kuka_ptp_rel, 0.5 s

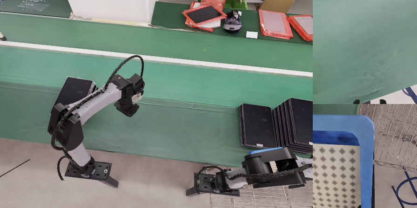R joints -81 88 63 -68 -4 -5, 54 -552 98, 7 5 -100, -97 -24 -8, 7. L joints -32 98 83 -75 0 -4, 261 146 135, 0 1 -100, -47 -88 -1, 20. Camera -120 -15 931, 49 3 -87, 10 -99 2

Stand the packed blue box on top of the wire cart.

R: PTP_REL {A1 -10.63, A2 6.21, A3 -1.03, A4 6.56, A5 0.12, A6 -5.76}
R: GRIP(0.0)
